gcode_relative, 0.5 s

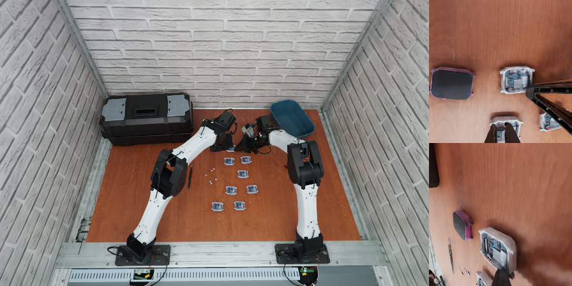R 466 -79 22, 11 74 -66, 2 -67 -74, 0. L 447 -17 70, 29 -21 -93, 5 -97 23, 6. Camera -148 50 987, 56 -2 -83, -1 -100 1

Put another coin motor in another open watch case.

T1 G91 G1 X0.0 Y0.0 Z-0.4 A0.0 B0.0 C0.0 S0.3
T2 G91 G1 X12.2 Y-12.5 Z-10.2 A-1.7 B-2.4 C0.7 S2.1
